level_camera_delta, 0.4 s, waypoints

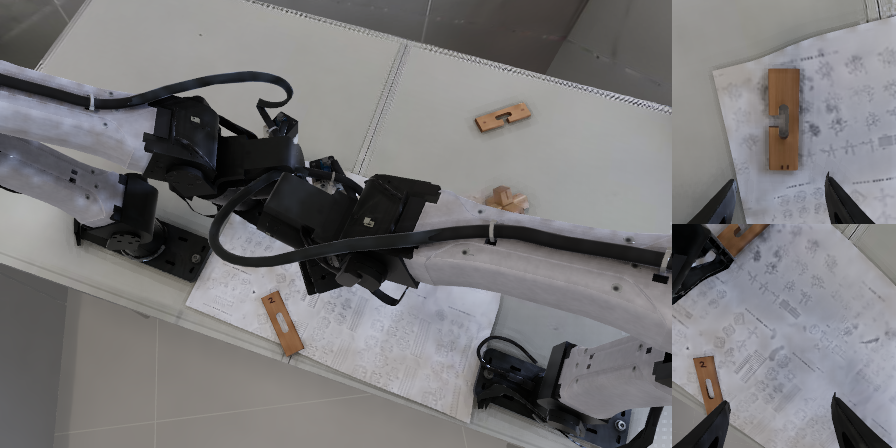R 10 606 200, -9 96 28, 95 0 32, 71. L -107 664 311, 17 94 29, 84 1 -54, 61. Camera 715, 0 93 38, 100 0 0

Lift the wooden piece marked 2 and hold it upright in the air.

R498527434502493499488 L500500500500500500499
